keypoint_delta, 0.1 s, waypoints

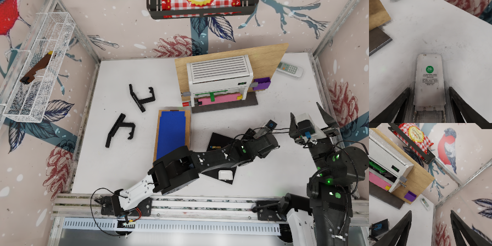R 318 564 267, -13 0 99, 76 -64 11, 69. L 260 832 274, 51 68 53, 73 -1 -69, 71. Camera 853, -7 92 39, 100 8 0

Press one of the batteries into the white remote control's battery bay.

R501498500522486500467531497 L494488494502502496495502502
